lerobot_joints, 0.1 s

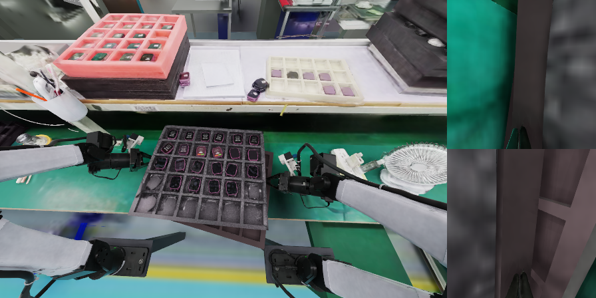R joints -10 91 34 -23 -54 2, 262 -206 58, 25 79 -57, 3 -59 -81, 0. L joints 16 107 53 -28 56 2, 339 253 54, 31 -77 -55, 2 -58 82, 0. Camera 119 -53 567, 48 3 -88, 3 -100 -1
{"right_j1.pos": -9.8, "right_j2.pos": 91.4, "right_j3.pos": 34.5, "right_j4.pos": -22.8, "right_j5.pos": -54.4, "right_j6.pos": 1.5, "right_grip.pos": 0, "left_j1.pos": 16.3, "left_j2.pos": 107.0, "left_j3.pos": 52.7, "left_j4.pos": -27.9, "left_j5.pos": 56.5, "left_j6.pos": 1.6, "left_grip.pos": 0}

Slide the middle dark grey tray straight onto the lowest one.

{"right_j1.pos": -8.6, "right_j2.pos": 89.0, "right_j3.pos": 32.5, "right_j4.pos": -23.4, "right_j5.pos": -60.7, "right_j6.pos": 1.3, "right_grip.pos": 0, "left_j1.pos": 12.3, "left_j2.pos": 107.4, "left_j3.pos": 53.1, "left_j4.pos": -29.2, "left_j5.pos": 62.3, "left_j6.pos": 1.0, "left_grip.pos": 0}
